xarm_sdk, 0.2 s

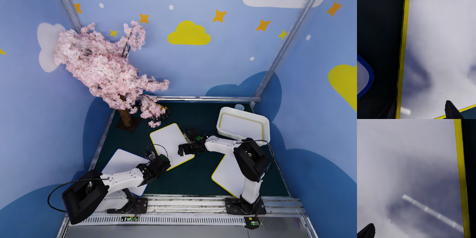R 301 -5 33, 19 38 -91, 29 -90 -32, 96. L 216 127 29, 57 -26 -78, 44 -71 56, 56. Camera -126 55 888, 63 -1 -78, 0 -100 1
right.set_servo_cartesian([300.8, -4.6, 32.6, -160.7, -16.5, 12.1])
right.set_gripper_position(850)
left.set_servo_cartesian([215.6, 127.1, 29.0, 144.4, -16.6, 43.2])
left.set_gripper_position(492)

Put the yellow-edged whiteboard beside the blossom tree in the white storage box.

right.set_servo_cartesian([297.6, 15.7, 72.7, -148.1, -12.5, 14.7])
right.set_gripper_position(761)
left.set_servo_cartesian([211.9, 121.3, 28.2, 144.8, -14.8, 42.1])
left.set_gripper_position(499)
